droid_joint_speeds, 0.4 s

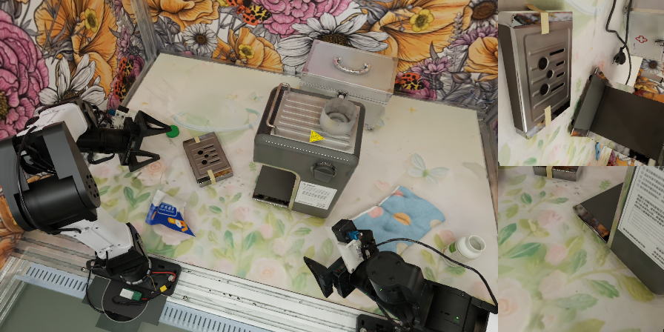R joints 73 28 18 -24 17 12, 116 -98 128, 53 66 -53, 78 -62 0, 96. L joints 38 86 53 -59 59 -1, 273 335 136, 51 -70 -50, 34 -37 86, 96. Camera -130 11 771, 52 12 -84, 25 -97 1

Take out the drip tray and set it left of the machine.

[0.00, 0.00, 0.00, 0.00, 0.00, 0.00, 0.00, 0.00, 0.00, 0.00, 0.00, 0.01, 0.00, 0.00]
